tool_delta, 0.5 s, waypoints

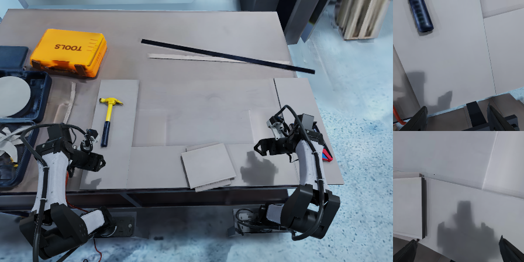R 296 845 373, -36 87 33, 92 29 26, 91. L -390 852 306, 16 96 23, 97 -10 -24, 68. Camera 985, 1 89 47, 100 -1 0

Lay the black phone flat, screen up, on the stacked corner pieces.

R500500500500500500501 L481299486531490463499
